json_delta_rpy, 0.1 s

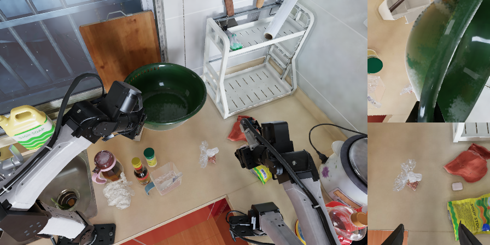R 205 -266 203, 55 18 -81, 32 -95 0, 61. L 296 73 292, 56 -27 -78, 67 -40 62, 13. Camera -112 -47 875, 55 -2 -83, -5 -100 -1

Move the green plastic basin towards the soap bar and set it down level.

{"right": {"position": {"x": -1.6, "y": -4.3, "z": 1.5}, "rotation": {"roll": -0.1, "pitch": 0.1, "yaw": -1.1}}, "left": {"position": {"x": 0.9, "y": -7.0, "z": -4.3}, "rotation": {"roll": 0.2, "pitch": 0.3, "yaw": -0.3}, "grip": 0.00}}
